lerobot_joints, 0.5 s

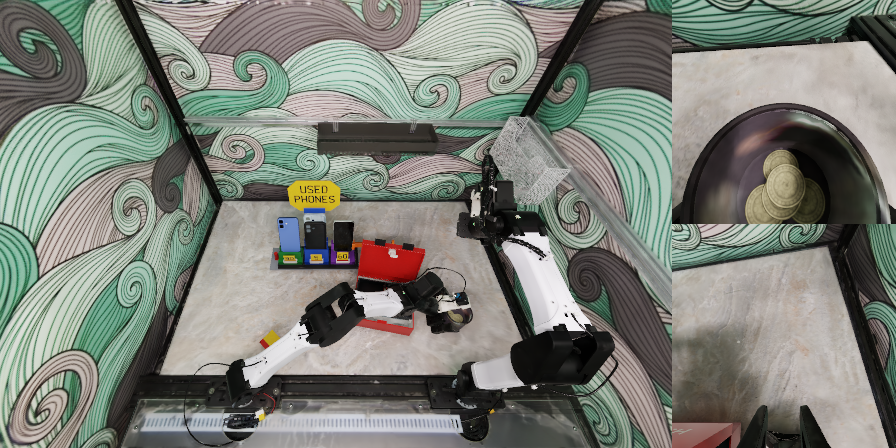R joints 0 85 89 -57 6 8, 380 -325 275, 60 -11 -79, -18 -98 0, 23. L joints -64 149 110 4 27 17, 215 -324 27, -10 -86 -51, -99 11 1, 92. Camera -120 60 894, 64 0 -77, 0 -100 1
{"right_j1.pos": -0.2, "right_j2.pos": 85.0, "right_j3.pos": 88.7, "right_j4.pos": -56.9, "right_j5.pos": 6.0, "right_j6.pos": 7.9, "right_grip.pos": 24, "left_j1.pos": -64.1, "left_j2.pos": 149.5, "left_j3.pos": 110.4, "left_j4.pos": 3.9, "left_j5.pos": 27.3, "left_j6.pos": 16.9, "left_grip.pos": 99}

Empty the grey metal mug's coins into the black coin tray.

{"right_j1.pos": -0.2, "right_j2.pos": 85.0, "right_j3.pos": 88.7, "right_j4.pos": -56.9, "right_j5.pos": 6.0, "right_j6.pos": 7.9, "right_grip.pos": 25, "left_j1.pos": -64.4, "left_j2.pos": 149.5, "left_j3.pos": 110.5, "left_j4.pos": 4.8, "left_j5.pos": 26.5, "left_j6.pos": 16.2, "left_grip.pos": 99}
